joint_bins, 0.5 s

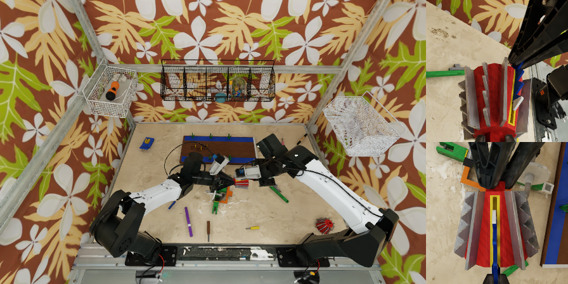R joints 35 80 82 -68 -10 -63, 244 -97 215, 21 35 -91, 96 12 27, 5. L joints -33 84 43 16 53 -8, 243 -15 183, 2 -97 -26, -87 -14 47, 16. Camera -109 64 874, 63 0 -78, 0 -100 1

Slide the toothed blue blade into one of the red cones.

136 132 129 133 131 135 0 128 128 128 127 129 129 0
